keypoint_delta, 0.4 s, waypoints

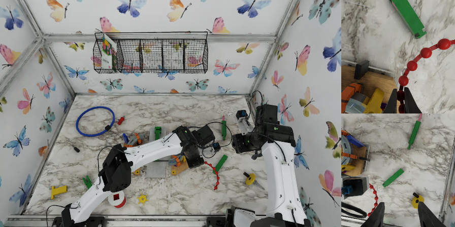R 274 650 375, -7 91 42, 98 0 18, 51. L 115 793 366, 27 96 8, 25 1 -97, 12. Camera 883, 0 78 63, 100 0 0

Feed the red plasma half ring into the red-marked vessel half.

R500500500496500500505500501 L517542485494500502503500480
